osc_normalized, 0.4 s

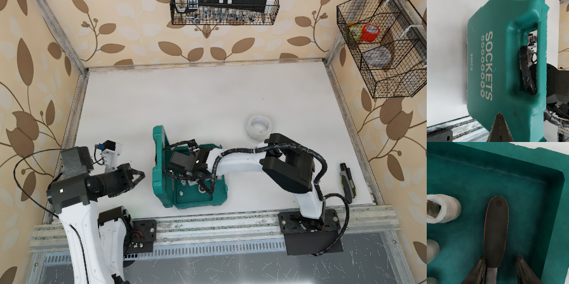R 200 52 22, 40 3 -92, 26 -96 8, 32. L 123 223 200, 45 -58 -68, 3 -75 66, 0. Camera -175 31 917, 49 -3 -87, -6 -100 0

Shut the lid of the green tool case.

[0.056, -0.108, 0.182, 0.008, -0.010, 0.047, 0.21, 0.000, 0.000, 0.000, 0.000, 0.000, 0.000, 1.00]
